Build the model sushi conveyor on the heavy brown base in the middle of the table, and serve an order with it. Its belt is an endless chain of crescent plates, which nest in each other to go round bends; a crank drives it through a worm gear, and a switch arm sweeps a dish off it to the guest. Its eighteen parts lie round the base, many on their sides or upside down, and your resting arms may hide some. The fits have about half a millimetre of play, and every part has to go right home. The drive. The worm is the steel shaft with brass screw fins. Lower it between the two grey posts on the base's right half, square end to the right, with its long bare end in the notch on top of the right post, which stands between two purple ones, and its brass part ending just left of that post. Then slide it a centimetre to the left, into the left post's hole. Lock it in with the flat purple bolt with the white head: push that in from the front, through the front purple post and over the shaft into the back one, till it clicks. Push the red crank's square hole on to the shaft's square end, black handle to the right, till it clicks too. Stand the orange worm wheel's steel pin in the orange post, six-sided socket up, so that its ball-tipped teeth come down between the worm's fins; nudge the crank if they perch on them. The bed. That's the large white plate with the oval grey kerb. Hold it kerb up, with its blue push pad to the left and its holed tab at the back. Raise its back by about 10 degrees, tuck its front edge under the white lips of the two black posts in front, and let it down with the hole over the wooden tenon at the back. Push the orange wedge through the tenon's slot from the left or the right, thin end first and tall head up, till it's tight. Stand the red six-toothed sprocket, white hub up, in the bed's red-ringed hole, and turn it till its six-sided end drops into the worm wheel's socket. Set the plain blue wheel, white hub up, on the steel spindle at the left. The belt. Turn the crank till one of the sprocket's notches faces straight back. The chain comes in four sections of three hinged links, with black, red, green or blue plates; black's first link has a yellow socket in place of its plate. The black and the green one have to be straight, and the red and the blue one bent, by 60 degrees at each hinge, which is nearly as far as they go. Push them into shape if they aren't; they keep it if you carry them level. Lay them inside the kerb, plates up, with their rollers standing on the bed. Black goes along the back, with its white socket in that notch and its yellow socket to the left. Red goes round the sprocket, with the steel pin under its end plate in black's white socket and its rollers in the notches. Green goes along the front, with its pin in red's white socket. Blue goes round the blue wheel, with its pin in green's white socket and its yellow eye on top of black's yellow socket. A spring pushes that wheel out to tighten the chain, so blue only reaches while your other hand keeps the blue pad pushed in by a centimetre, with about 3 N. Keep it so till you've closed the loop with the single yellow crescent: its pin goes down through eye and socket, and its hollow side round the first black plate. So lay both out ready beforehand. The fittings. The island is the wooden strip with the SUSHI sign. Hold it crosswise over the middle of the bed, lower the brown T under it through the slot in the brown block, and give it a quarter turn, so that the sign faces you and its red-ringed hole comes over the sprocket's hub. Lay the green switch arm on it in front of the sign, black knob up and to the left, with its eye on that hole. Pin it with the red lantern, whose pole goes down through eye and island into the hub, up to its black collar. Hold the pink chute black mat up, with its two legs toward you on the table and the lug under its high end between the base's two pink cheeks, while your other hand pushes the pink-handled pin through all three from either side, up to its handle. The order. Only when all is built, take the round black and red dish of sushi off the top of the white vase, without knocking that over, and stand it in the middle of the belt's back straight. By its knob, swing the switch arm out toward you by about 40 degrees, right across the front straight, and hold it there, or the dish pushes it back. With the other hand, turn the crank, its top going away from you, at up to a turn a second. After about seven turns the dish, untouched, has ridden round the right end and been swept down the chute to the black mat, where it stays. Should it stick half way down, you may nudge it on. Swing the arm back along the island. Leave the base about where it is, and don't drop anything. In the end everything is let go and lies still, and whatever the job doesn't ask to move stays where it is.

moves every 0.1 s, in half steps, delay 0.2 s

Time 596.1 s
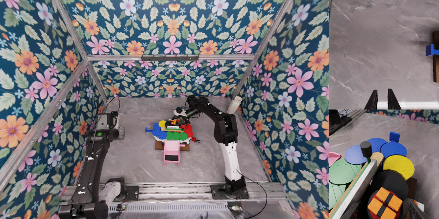C550 R515686383417548472469502595059 L436666354500582557600501499014

R537460512 L621506531504566496523
R541456511 L635510537504574496523
R538462504 L644504542506580497512
R532468499 L650494543511582495500
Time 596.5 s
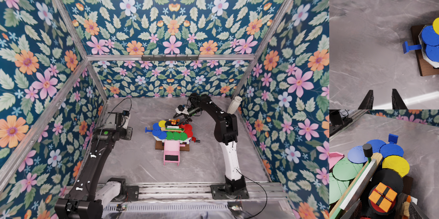C550 R519681386416548473469499595059 L453669357518582554595500470036

R532470499494504497500 L644482544515578494500
R534466504494510495500 L636480541517576492500
R546470503496516496500 L623482536515570492500
R556468500498520496500 L615484531513566491500
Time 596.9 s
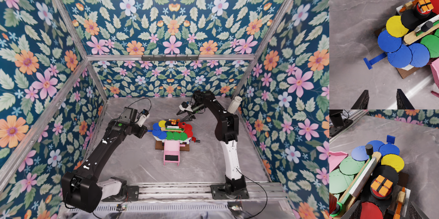C550 R524678387416548474471501596059 L474671363538581544577499436037

R571472492503524494495 L604486525511558493500
R578468490511524495495 L594486520509552493500
R576478482515522496492 L575496516509540493500
R575492478517520496492 L561506515507528495500
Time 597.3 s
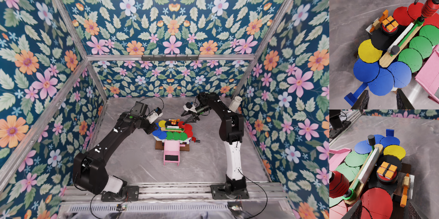C550 R533680385415548479481508598055 L489670367551579534556500417037

R576514470515518494492 L545512509505518494500
R578526466515518494492 L537512510503512494500
R581536461517518492492 L527504509503510494500
R583542457519516492495 L519504506500508496500
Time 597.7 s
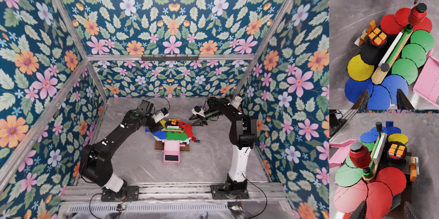C550 R545684379413549488492509599044 L495672369555578531548501412037

R579546454519514490500 L516504502500508498500
R575548456521512490500 L516502500500506498500
R565548455519508490500 L516500500500506498500
R557546458519506490500 L514502500498506498500
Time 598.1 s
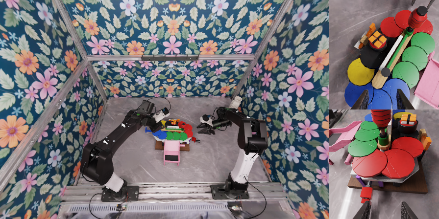C550 R557694369413549497502509600039 L496673370555577531547502412037

R548540463519504488500 L512502501498506498500
R542536466517504488500 L512502501498506498500
R522526478517502490500 L512502501498506498500
R505522490515500490500 L512502501498506498500
